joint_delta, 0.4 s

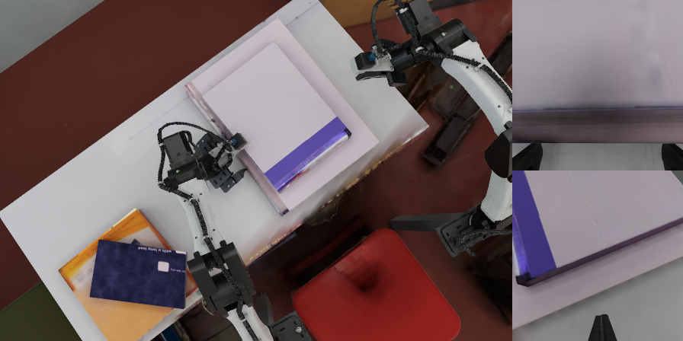R joints 0 120 106 -63 -43 -69, 450 -193 157, 17 68 -71, 97 -26 -2, 0. L joints -6 133 99 -47 38 72, 456 156 25, 6 -63 -77, -99 -13 3, 94. Camera 275 182 1283, 9 -5 -99, -49 -87 0

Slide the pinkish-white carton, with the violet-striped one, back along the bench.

R500499500500500500500 L421525539598549409501
